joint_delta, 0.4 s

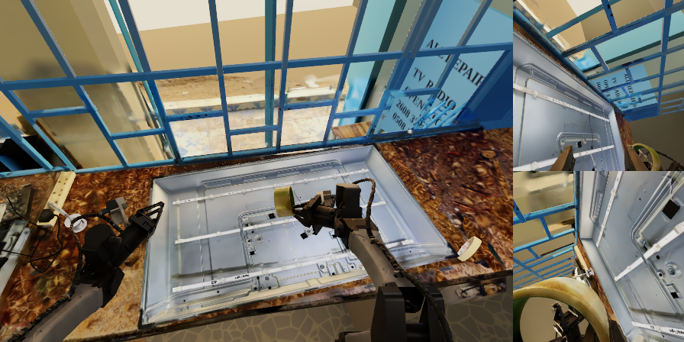R joints -3 85 53 -12 -50 67, 375 -201 182, 51 74 -44, -43 -23 -88, 11. L joints -8 72 31 34 21 -64, 380 195 224, 86 -49 -12, -9 -39 92, 41. Camera -43 -66 890, 64 -4 -77, -6 -100 0

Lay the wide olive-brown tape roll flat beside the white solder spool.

R643639610549413617489 L341624585626574254494
